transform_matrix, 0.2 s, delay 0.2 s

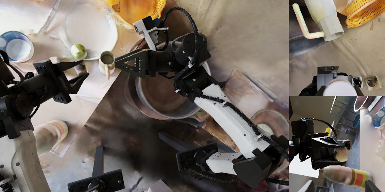R 426 87 273, 14 99 -9, 34 -13 -93, 63. L 425 187 256, 39 -78 -49, 90 20 40, 33. Camera 331 145 714, -1 -24 -97, -18 -96 24
right matrix: 0.931 0.338 0.135 0.426 -0.095 -0.134 0.986 0.087 0.352 -0.931 -0.093 0.273; gripper: 0.063
left matrix: 0.212 0.895 0.392 0.425 0.599 0.198 -0.776 0.187 -0.772 0.399 -0.494 0.256; gripper: 0.033

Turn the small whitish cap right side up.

right matrix: 0.925 0.366 0.098 0.423 -0.064 -0.103 0.993 0.093 0.374 -0.925 -0.072 0.281; gripper: 0.062
left matrix: 0.151 0.902 0.405 0.428 0.549 0.264 -0.793 0.181 -0.822 0.342 -0.455 0.277; gripper: 0.000
